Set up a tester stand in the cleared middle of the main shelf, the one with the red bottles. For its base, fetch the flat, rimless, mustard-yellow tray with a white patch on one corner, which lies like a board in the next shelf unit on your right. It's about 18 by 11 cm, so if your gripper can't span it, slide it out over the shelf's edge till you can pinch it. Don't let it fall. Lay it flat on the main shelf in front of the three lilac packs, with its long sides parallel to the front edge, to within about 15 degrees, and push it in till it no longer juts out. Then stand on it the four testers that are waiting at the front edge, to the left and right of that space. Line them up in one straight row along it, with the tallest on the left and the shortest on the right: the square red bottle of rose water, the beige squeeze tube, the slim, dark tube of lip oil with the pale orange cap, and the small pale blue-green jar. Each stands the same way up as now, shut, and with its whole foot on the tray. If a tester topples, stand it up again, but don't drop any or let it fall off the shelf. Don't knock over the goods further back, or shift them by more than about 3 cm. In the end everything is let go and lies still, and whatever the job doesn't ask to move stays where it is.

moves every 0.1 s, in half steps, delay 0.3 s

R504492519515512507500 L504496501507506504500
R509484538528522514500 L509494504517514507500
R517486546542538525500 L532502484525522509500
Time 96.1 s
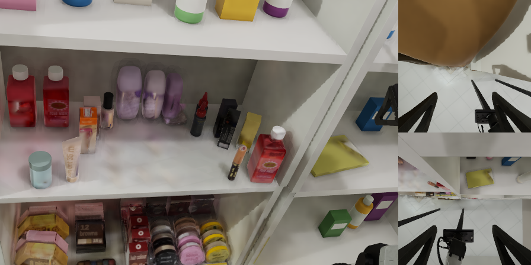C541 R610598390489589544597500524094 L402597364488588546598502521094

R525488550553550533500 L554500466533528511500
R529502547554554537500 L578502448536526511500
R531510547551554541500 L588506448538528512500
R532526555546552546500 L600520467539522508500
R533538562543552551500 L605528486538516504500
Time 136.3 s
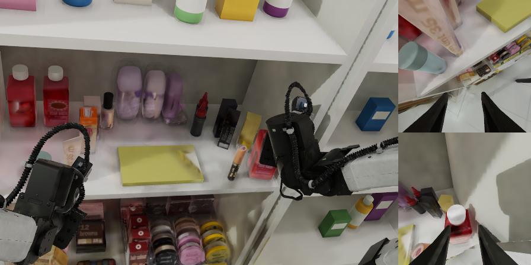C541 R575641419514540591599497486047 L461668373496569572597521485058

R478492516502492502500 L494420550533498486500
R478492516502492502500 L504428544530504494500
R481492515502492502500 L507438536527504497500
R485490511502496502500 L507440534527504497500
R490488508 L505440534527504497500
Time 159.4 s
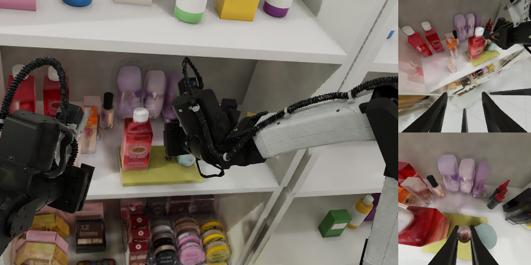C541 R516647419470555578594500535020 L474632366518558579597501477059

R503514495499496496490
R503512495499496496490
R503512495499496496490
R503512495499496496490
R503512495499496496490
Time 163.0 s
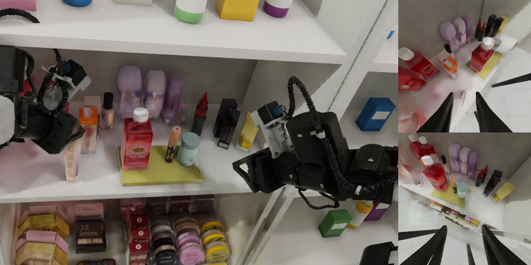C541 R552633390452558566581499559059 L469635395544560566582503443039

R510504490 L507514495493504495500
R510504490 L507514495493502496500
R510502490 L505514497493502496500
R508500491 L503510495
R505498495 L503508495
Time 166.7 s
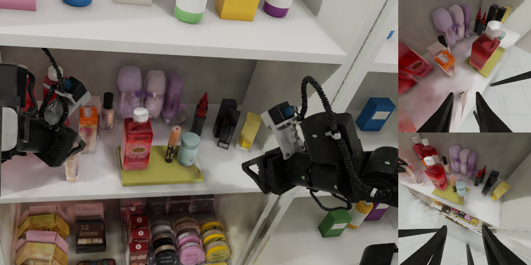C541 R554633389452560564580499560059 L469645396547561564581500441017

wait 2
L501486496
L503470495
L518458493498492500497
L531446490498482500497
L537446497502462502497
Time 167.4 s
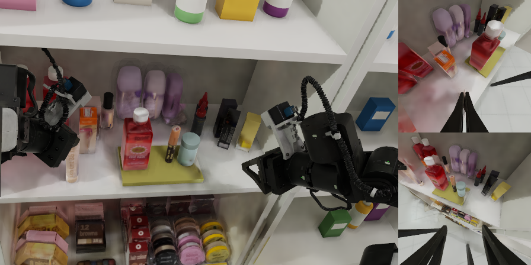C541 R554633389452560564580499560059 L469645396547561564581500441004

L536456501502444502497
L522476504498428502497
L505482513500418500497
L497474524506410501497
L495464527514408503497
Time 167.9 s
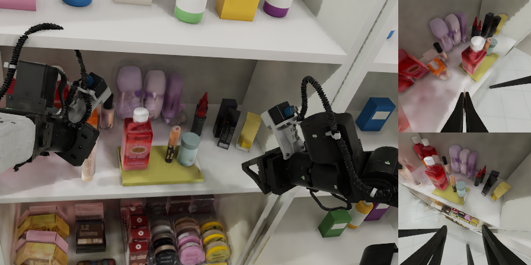C541 R554633389452560564580499560059 L481640392538563568587500451004

L505462527516412503497
L515464527515418505497
L531466531515422505497
L540466526513424507497
L550468524513430507497
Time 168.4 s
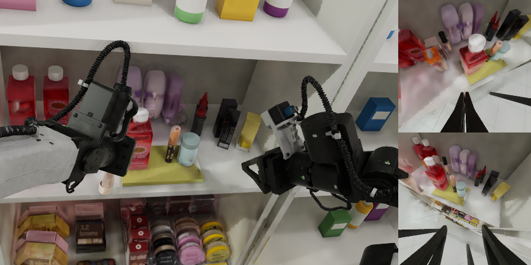C541 R554633389452559565580499560059 L490642392509566574599503485004

L558468524513436509497
L554468537511450504497
L547468548512462502497
L518466555512472502497
L499464557514482503497
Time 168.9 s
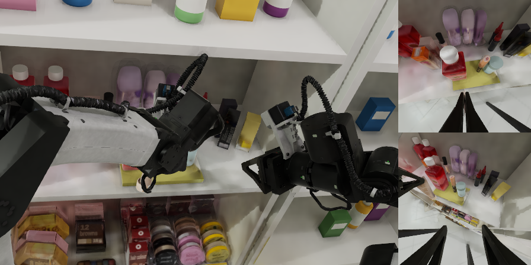C541 R554633389452559565580499560059 L510640397488566574599504512004

L484468538511486504497
L478472526511486506497
L486474520511488506497
L491474516511490506497
L491474516511490506497
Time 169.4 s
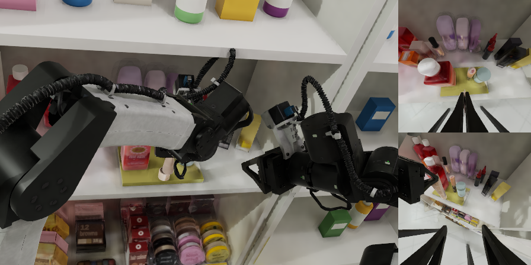C541 R554633389452559565580499560059 L514639403486565575598500519004

L491474516509490508497
L489478514509492508497
L486486507507492507497
L484496499503494507497
L488500498501496506497
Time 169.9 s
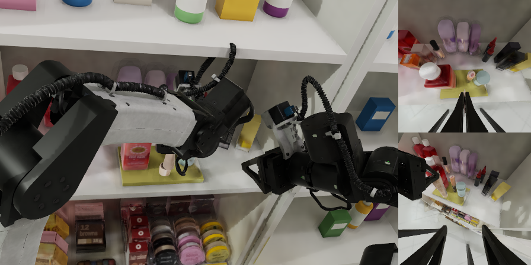C541 R554633389452559565580499560059 L515636406485563577598500520004

L493502496
L496504497
L500504498
L502504498
L502504498
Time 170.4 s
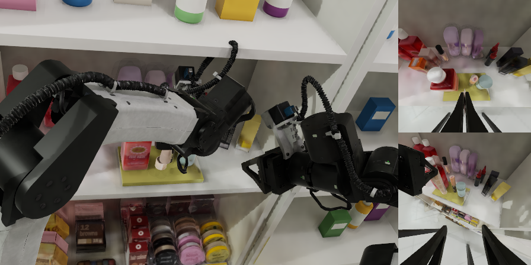C541 R554633389452559565580499560059 L513635406480560577597503523004

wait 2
L503506517501504496497
L505508534503506496497
L504512550503506495497
L506508560504506493497
L510502563506506489497
L512496562508506489497
L513496545508506489497
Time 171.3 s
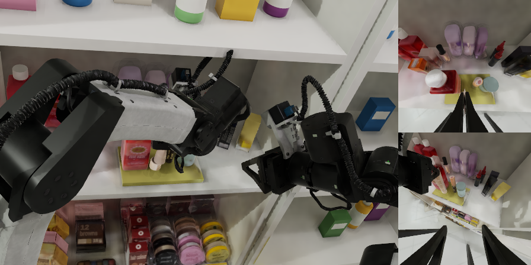C541 R554633389452559565580499560059 L510640410477562575597506524004

L516498532508506489497
L515502519504506491497
L512508511502506492497
L510510510501506494497
L513506509501506494497
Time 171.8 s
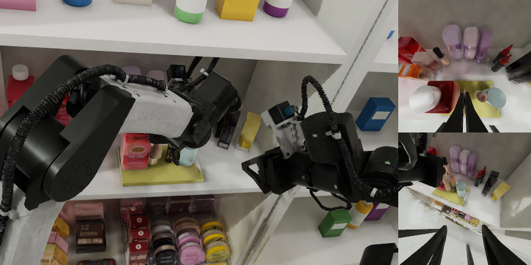C541 R554633389452559565580499560059 L509642415477561576597505526004

L513506509501506494497
L513504509502506492497
L513504509502506492497
L513504509502506492497
L511504508501506494497
L507504505501506496497
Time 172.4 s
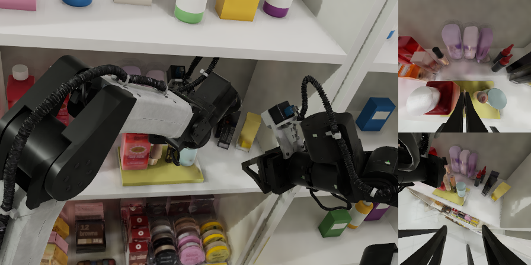C541 R554633389452559565580499560059 L509642416477561576597505525004

L504504501
L502504498
L501504496
L499504496
L499504496
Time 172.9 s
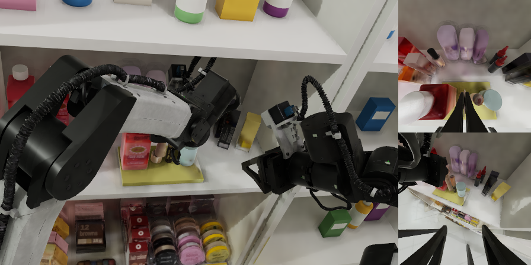C541 R554633389452559565580499560059 L511642417481561577597502523004

L499504496
L499504496
L499504496
L499504496
L499504496
L499504496
L499502496
L499504496
L499502496
L499502496
L497502495
L497502495
L497502495498500502519
L497502495498498502519
L498502498498500502515
L499488506
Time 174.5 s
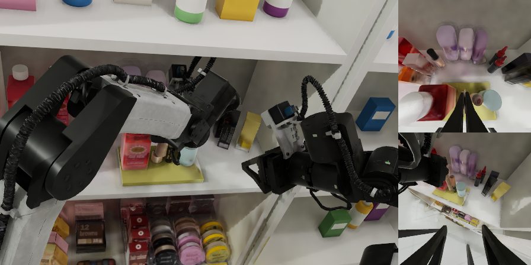C541 R554633389452559565580499560059 L511642417481561577597502522007

L502484509506498499500
L502484509507496497500
L504470503506498499500
L504456499506498499500
L506438481506496499500
L507418467509496498500
L503414425508490502500
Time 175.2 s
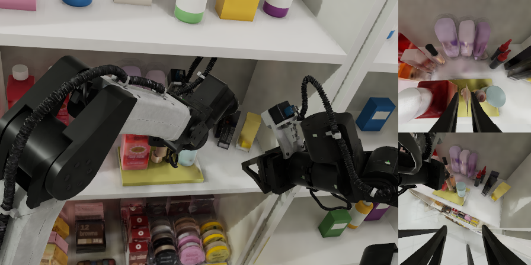C541 R554633389452559565580499560060 L510645415481564575598504521021

L497420391507486504500
L495436373507486505539
L490458365505488507539
L495478401505492505520
L504484438506498501500
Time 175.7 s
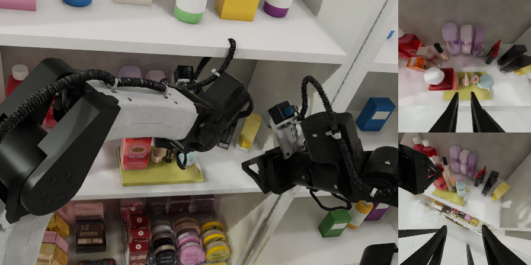C541 R554633389452559565580499560060 L514633401481563575598502522039

L498486471506496501500
L491488486505496503500
L485486493505494503500
L485484495507494504500
L485484495507496504500
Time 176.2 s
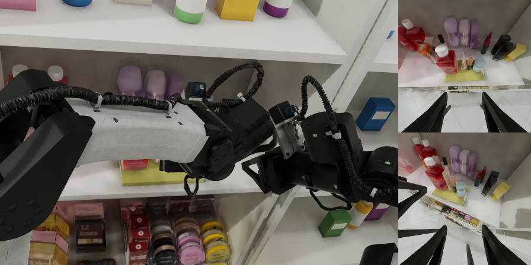C541 R554633389452559565580499560060 L518632389483564575598502521060

L486484497507496504500
L489486496505498503500
L493492496
L496498497
hold
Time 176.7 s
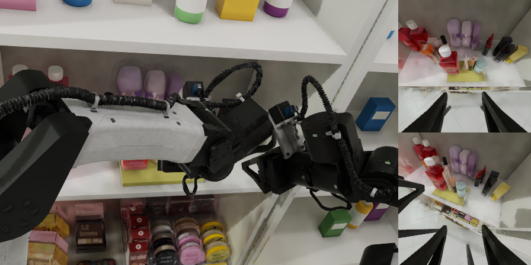C541 R554633389452559565580499560060 L516630388481562576597501523060

hold
hold
hold
hold
hold
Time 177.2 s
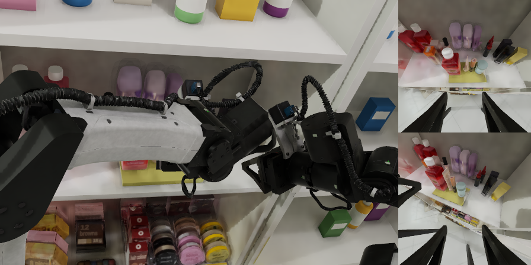C541 R554633389452559565580499560060 L516629388480561577597502523060

hold
hold
hold
hold
hold
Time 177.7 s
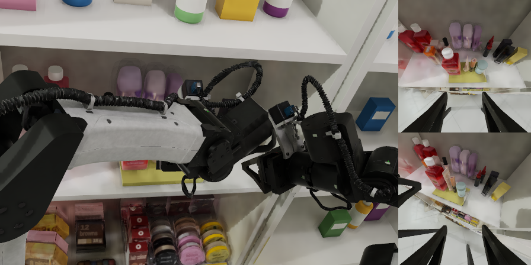C541 R554633389452559565580499560060 L516629388480561577597502523060

hold
hold
hold
